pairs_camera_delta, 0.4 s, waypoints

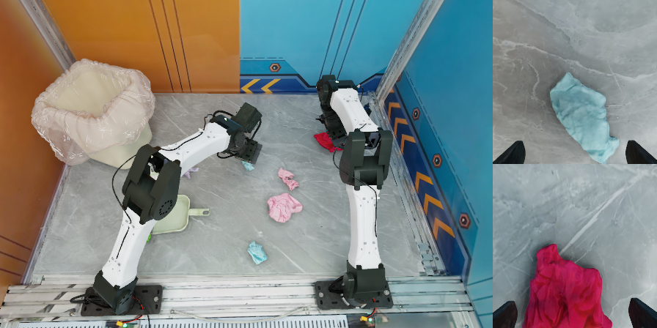R 322 -98 1012, 39 42 82, 23 81 -53, 92. L -12 -39 967, 13 17 98, 92 34 -18, 81. Camera 851, 2 -53 -85

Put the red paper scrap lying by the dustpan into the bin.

R: position x=-2 y=+9 z=+26 rotation rx=+1.5 ry=-1.1 rz=+0.1 grip=+1 | L: position x=+14 y=-5 z=+23 rotation rx=+0.1 ry=+1.3 rz=+1.7 grip=-1
